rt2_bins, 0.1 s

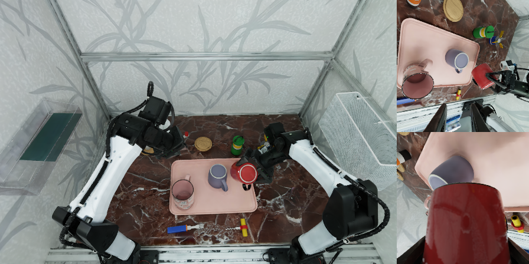R 275 -136 167, -5 62 -79, -54 -68 -50, 86. L 289 112 313, 29 -47 -84, 26 -80 54, 29. Camera -116 57 889, 64 -1 -77, -1 -100 0

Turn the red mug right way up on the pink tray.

0 130 132 135 126 99 143 136 131 116 121 122 136 131 176
